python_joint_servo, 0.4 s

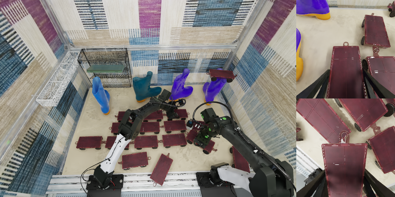R joints 12 66 49 -64 -9 -38, 191 -238 107, 9 17 -98, 77 -63 -4, 75. L joints -39 147 125 -33 35 38, 416 -155 54, 0 -75 -67, -100 -2 2, 75. Camera -114 57 879, 63 0 -78, -2 -100 -2
right.servo_j([0.212, 1.156, 0.856, -1.124, -0.153, -0.660])
right.gripper.move(0.075)
left.servo_j([-0.685, 2.563, 2.187, -0.576, 0.609, 0.664])
left.gripper.move(0.075)

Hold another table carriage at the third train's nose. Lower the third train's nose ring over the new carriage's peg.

right.servo_j([0.091, 1.293, 0.968, -0.989, -0.005, 0.035])
right.gripper.move(0.064)
left.servo_j([-0.685, 2.554, 2.194, -0.555, 0.622, 0.666])
left.gripper.move(0.068)
